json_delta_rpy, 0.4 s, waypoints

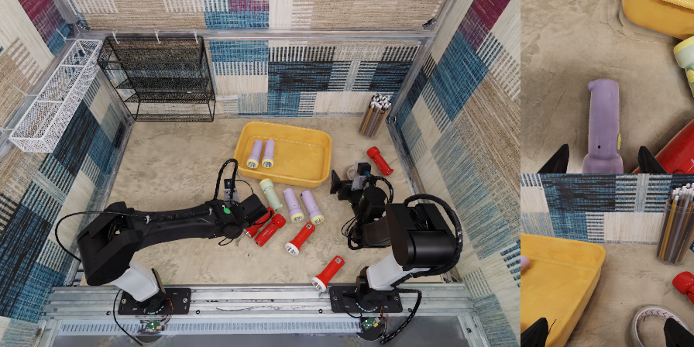R 370 -295 118, 99 8 -14, 7 -100 -3, 93. L 249 82 78, 63 7 -77, 10 -100 -1, 57. Camera -158 -4 892, 56 0 -83, -1 -100 -1

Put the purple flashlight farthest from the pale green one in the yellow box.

{"right": {"position": {"x": 0.0, "y": 0.0, "z": 0.2}}, "left": {"position": {"x": 16.5, "y": 4.1, "z": -63.5}, "rotation": {"roll": -0.1, "pitch": -0.3, "yaw": 0.4}}}
